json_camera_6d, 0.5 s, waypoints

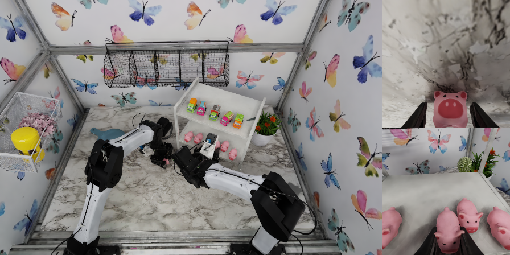R 95 85 845, 49 -44 75, 86 38 -34, 26. L -118 165 999, 23 68 70, 34 -73 60, 53. Camera 893, 0 -63 -77
{"right": {"position": [0.095, 0.085, 0.845], "rotation": [0.139, -0.813, -0.566, 0.859, 0.383, -0.339], "gripper": 0.026}, "left": {"position": [-0.118, 0.165, 0.999], "rotation": [-0.914, -0.101, 0.393, 0.338, -0.727, 0.598], "gripper": 0.053}}

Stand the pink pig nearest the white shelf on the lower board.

{"right": {"position": [0.094, 0.085, 0.845], "rotation": [0.137, -0.814, -0.564, 0.861, 0.380, -0.339], "gripper": 0.037}, "left": {"position": [-0.118, 0.165, 0.999], "rotation": [-0.914, -0.102, 0.393, 0.337, -0.728, 0.597], "gripper": 0.020}}
